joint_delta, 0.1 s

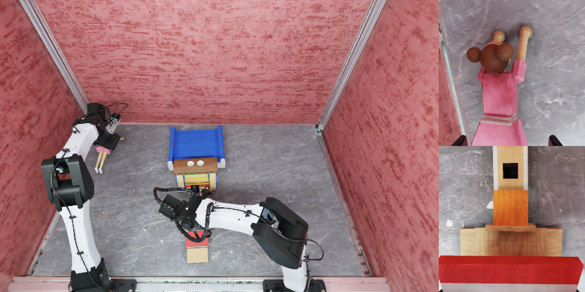R joints 64 108 76 -47 19 60, 216 17 56, 38 1 -93, 5 -100 1, 78. L joints 10 132 117 -47 -8 29, 548 422 97, 43 22 -88, -23 -91 -34, 61. Camera -126 -62 893, 64 0 -77, 0 -100 0

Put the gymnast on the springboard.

R499502504501498498497 L502498499521497503501
